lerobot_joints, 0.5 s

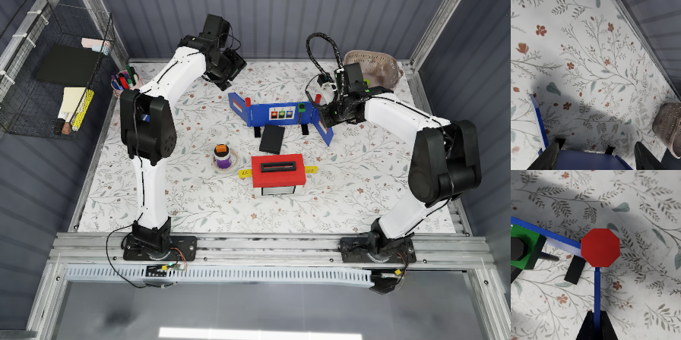R joints 17 94 66 -30 -3 -8, 391 -179 108, 49 21 -85, 42 -91 2, 4. L joints -19 122 113 -46 9 -61, 511 102 161, 49 -32 -81, 48 -68 56, 60. Camera -196 23 840, 47 2 -88, 1 -100 -1
{"right_j1.pos": 16.9, "right_j2.pos": 94.0, "right_j3.pos": 66.0, "right_j4.pos": -30.2, "right_j5.pos": -2.5, "right_j6.pos": -7.9, "right_grip.pos": 4, "left_j1.pos": -19.1, "left_j2.pos": 121.5, "left_j3.pos": 113.0, "left_j4.pos": -46.4, "left_j5.pos": 8.7, "left_j6.pos": -61.0, "left_grip.pos": 66}

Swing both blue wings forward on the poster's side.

{"right_j1.pos": 18.3, "right_j2.pos": 94.5, "right_j3.pos": 66.7, "right_j4.pos": -31.0, "right_j5.pos": -3.2, "right_j6.pos": -6.6, "right_grip.pos": 0, "left_j1.pos": -19.1, "left_j2.pos": 121.5, "left_j3.pos": 113.0, "left_j4.pos": -46.4, "left_j5.pos": 8.7, "left_j6.pos": -61.0, "left_grip.pos": 66}
